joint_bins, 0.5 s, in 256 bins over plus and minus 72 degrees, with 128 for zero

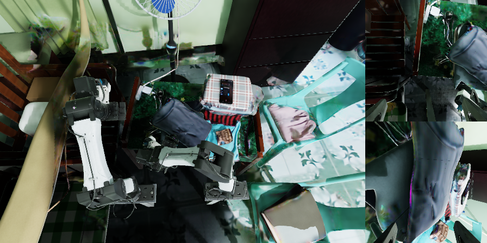R joints 71 106 65 -50 53 9, 227 34 679, 75 -26 -61, 52 -32 79, 73. L joints 14 76 97 -84 7 11, 274 264 904, 47 -2 -88, 0 -100 2, 95. Camera -120 2 1573, 46 -2 -89, -3 -100 1

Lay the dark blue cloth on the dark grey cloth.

126 120 132 124 123 118 215 128 128 128 128 128 128 255
